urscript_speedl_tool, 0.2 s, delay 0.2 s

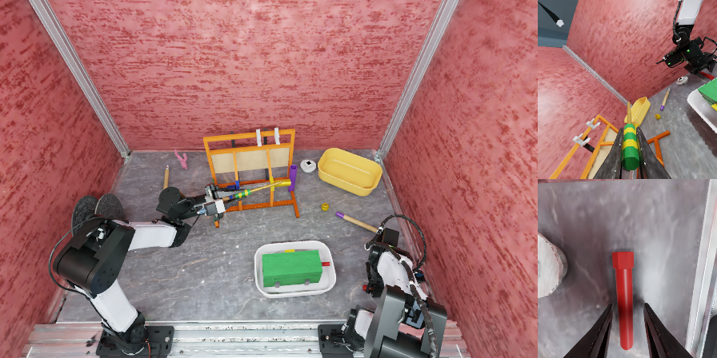R 347 864 269, 27 96 -2, -1 -1 -100, 39. L -78 631 458, 97 -15 20, 25 70 -66, 16. Camera 883, 0 77 63, 100 0 0

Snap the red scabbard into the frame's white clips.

speedl(in_tool([0.000, -0.002, 0.000, 0.00, 0.00, 0.00]), a=5) # right
rq_move(149) # right
speedl(in_tool([0.000, 0.000, 0.000, 0.00, 0.00, 0.00]), a=5) # left
rq_move(244) # left
